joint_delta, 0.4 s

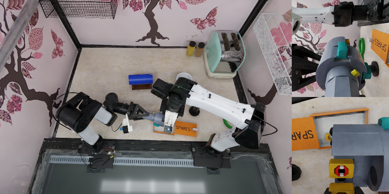R joints 60 87 80 -80 1 -108, 143 -75 179, 4 3 -100, 23 97 3, 23. L joints -29 96 13 81 76 92, 141 39 148, -26 -97 -2, 2 2 -100, 34. Camera -130 20 875, 46 3 -89, 3 -100 -2

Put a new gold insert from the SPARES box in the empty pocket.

R505501485513512510477 L500500500500500500466
